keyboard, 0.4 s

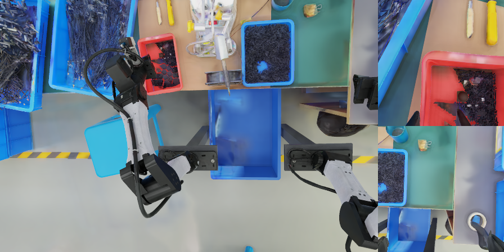R 330 709 27, -3 88 47, 100 -1 7, 92. L -306 941 102, -5 82 58, 97 -9 21, 32. Camera 1032, -15 98 -13, 99 16 0

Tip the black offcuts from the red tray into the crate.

L> a4 r1 s25 i3
